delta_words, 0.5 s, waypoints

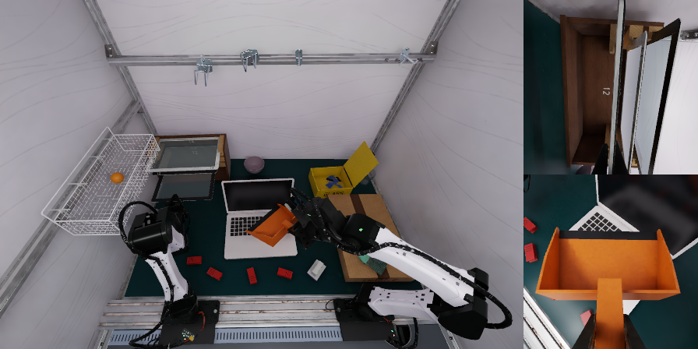R 103 651 333, -49 75 44, 71 5 70, 21. L -391 778 556, -27 1 96, -4 -100 0, 5. Camera 890, 0 75 66, 100 0 0

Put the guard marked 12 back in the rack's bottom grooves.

R right 198 down 10 away 69 tipaway 6 cw 27 tipright 1 close 21 L up 2 tipaway 0 close 5
